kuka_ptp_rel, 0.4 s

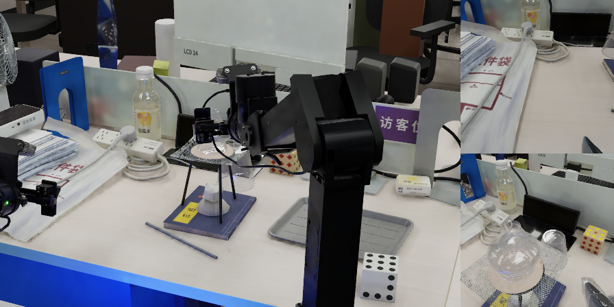R joints 39 90 60 17 3 -1, 406 -11 235, 80 55 -25, 57 -82 0, 88. L joints 0 1 1 -10 -4 -1, 239 310 121, 98 6 -21, 6 -100 0, 88. Camera -749 -468 699, 85 34 -39, 37 -93 0

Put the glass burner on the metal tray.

R: PTP_REL {A1 0.13, A2 2.14, A3 3.34, A4 -1.60, A5 -1.06, A6 -0.09}
